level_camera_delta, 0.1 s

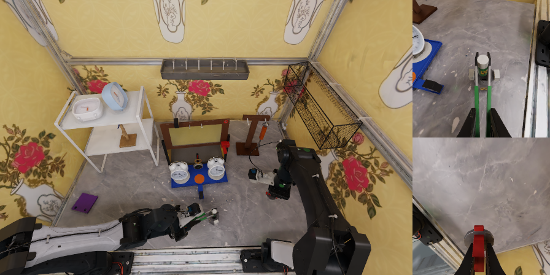R 270 654 271, 0 100 -3, 40 3 91, 11. L -32 701 189, 75 58 31, 36 3 -93, 18. Camera 801, 1 76 65, 100 -1 0

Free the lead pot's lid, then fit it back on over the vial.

R500500500500500500489 L500508498499500499493
